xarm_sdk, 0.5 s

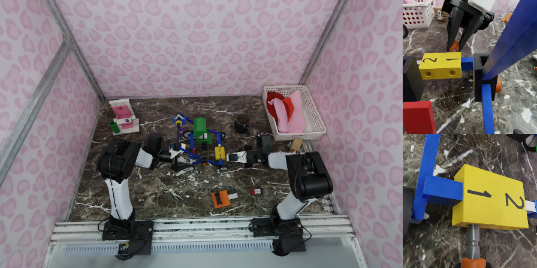R 315 -151 46, 35 70 -62, 87 -1 49, 16. L 297 50 73, -2 -98 -19, -100 2 0, 69. Camera -178 11 986, 55 -1 -83, -2 -100 0
right.set_servo_cartesian([314.5, -151.5, 45.8, 141.9, -38.1, 115.4])
right.set_gripper_position(147)
left.set_servo_cartesian([296.6, 49.8, 72.5, 179.3, -79.0, -90.2])
left.set_gripper_position(612)

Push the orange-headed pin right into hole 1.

right.set_servo_cartesian([329.9, -150.9, 45.8, 140.8, -37.9, 115.6])
right.set_gripper_position(0)
left.set_servo_cartesian([304.4, 48.7, 72.3, 182.4, -79.4, -93.6])
left.set_gripper_position(489)
